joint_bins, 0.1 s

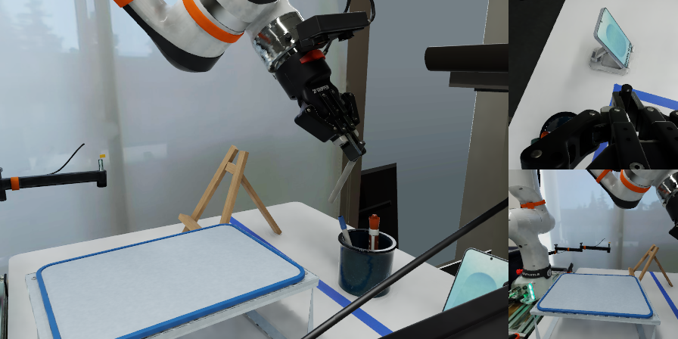R joints -7 -3 -1 -131 -52 140 -76, 573 -157 280, 30 -55 -78, -94 -31 -14, 11. Camera 156 -612 404, 46 85 -25, 88 -48 0

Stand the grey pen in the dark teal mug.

132 140 128 139 121 123 134 0
